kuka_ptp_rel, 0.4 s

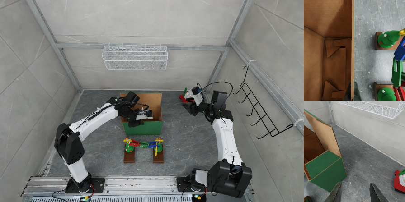R joints -13 74 70 -34 -52 -31, 358 -251 299, 65 65 -38, 71 -71 0, 40. L joints -38 104 93 -58 22 48, 294 -2 172, 5 -51 -86, -100 -1 -5, 2. Camera -124 -42 876, 65 -2 -76, -1 -100 2

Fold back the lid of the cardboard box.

R: PTP_REL {A1 1.33, A2 -0.12, A3 1.21, A4 -1.16, A5 1.20, A6 -2.49}
R: GRIP(40.0)
L: PTP_REL {A1 0.01, A2 0.18, A3 0.44, A4 -0.41, A5 -0.07, A6 0.02}
L: GRIP(0.0)
